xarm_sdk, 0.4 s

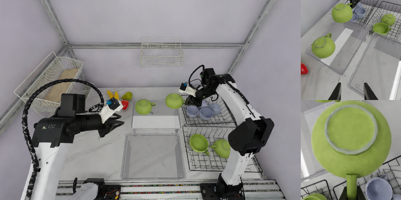R 415 -167 210, 17 49 -85, 93 -37 -2, 11. L 226 180 331, 42 -69 -59, -88 -48 -5, 28. Camera -55 59 796, 64 -1 -76, -1 -100 1
right.set_servo_cartesian([415.2, -167.0, 209.6, -178.4, -31.4, 67.6])
right.set_gripper_position(101)
left.set_servo_cartesian([226.0, 180.3, 331.2, -174.6, -54.0, -65.6])
left.set_gripper_position(258)

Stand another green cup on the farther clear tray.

right.set_servo_cartesian([430.7, -131.9, 219.0, -181.3, -35.7, 82.6])
right.set_gripper_position(0)
left.set_servo_cartesian([231.1, 179.7, 321.4, -180.4, -53.1, -61.6])
left.set_gripper_position(269)
